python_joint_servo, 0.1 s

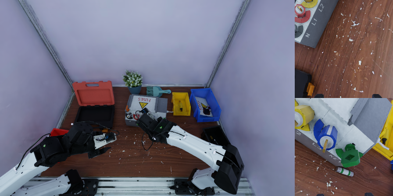R joints 54 81 68 -53 39 12, 269 -118 195, 69 -12 -71, 35 -81 47, 41. L joints -49 49 59 -60 1 28, 146 130 232, 41 -50 -76, -91 -30 -29, 48. Camera -117 -69 877, 64 1 -77, 0 -100 -1
right.servo_j([0.937, 1.410, 1.195, -0.926, 0.673, 0.204])
right.gripper.move(0.041)
left.servo_j([-0.856, 0.849, 1.024, -1.054, 0.018, 0.487])
left.gripper.move(0.048)

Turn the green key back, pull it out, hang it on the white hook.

right.servo_j([0.926, 1.362, 1.159, -0.915, 0.681, -0.067])
right.gripper.move(0.042)
left.gripper.move(0.049)
